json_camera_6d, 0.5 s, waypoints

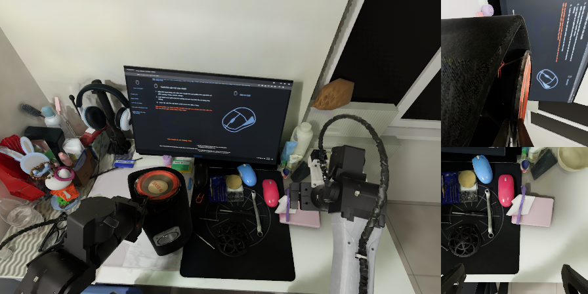R 238 134 635, 1 20 98, 100 4 -1, 93. L -194 135 598, 24 -33 91, 16 -91 -37, 8. Camera 872, 2 -66 -75
{"right": {"position": [0.238, 0.134, 0.635], "rotation": [0.042, -0.980, 0.197, 0.999, 0.040, -0.015], "gripper": 0.093}, "left": {"position": [-0.194, 0.135, 0.598], "rotation": [-0.959, -0.232, 0.163, 0.158, -0.915, -0.371], "gripper": 0.008}}

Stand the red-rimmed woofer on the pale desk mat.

{"right": {"position": [0.238, 0.134, 0.635], "rotation": [0.042, -0.980, 0.197, 0.999, 0.040, -0.015], "gripper": 0.093}, "left": {"position": [-0.190, 0.086, 0.532], "rotation": [-0.959, -0.231, 0.167, 0.104, -0.829, -0.550], "gripper": 0.000}}
